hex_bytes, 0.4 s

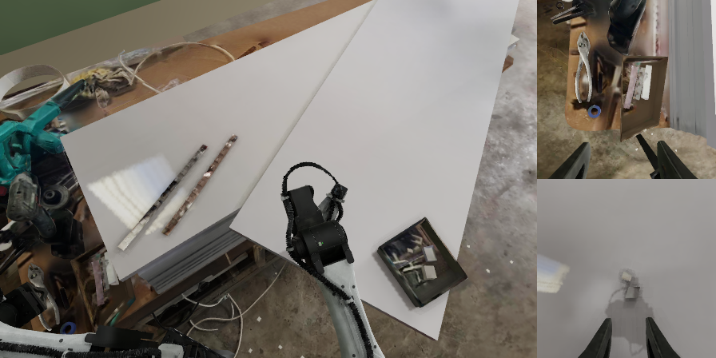R 126 696 275, 28 82 49, 84 4 -55, 31. L -519 697 99, -20 86 46, 81 -11 57, 59. Camera 970, 0 86 50, 100 0 0

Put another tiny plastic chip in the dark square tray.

7FE80682980080880FA9F800800800800800800608
